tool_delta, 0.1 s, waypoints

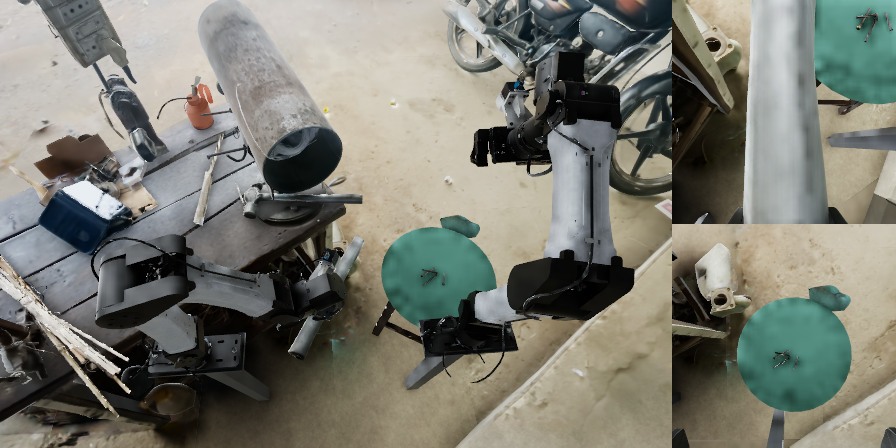R 314 547 490, -5 89 44, 100 3 6, 95. L -30 839 315, 34 82 46, 89 -12 -44, 37. Camera 848, -2 85 52, 100 2 0

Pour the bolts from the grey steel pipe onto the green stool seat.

L503446453515507487463
